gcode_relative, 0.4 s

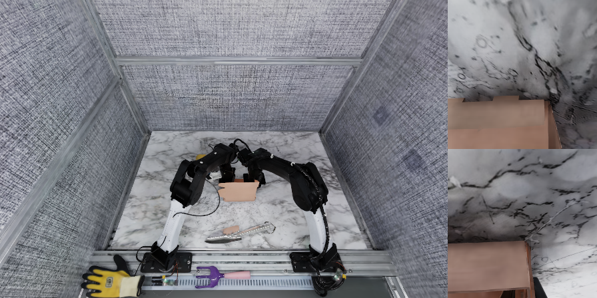R 325 -77 20, -6 -4 -100, 3 -100 4, 15. L 339 38 17, -19 -19 -96, 96 -24 -14, 0. Camera -124 72 881, 64 0 -77, 0 -100 0

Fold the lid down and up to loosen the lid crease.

T1 G91 G1 X-0.2 Y-0.1 Z-0.4 A-0.2 B0.2 C0.0 S15.7
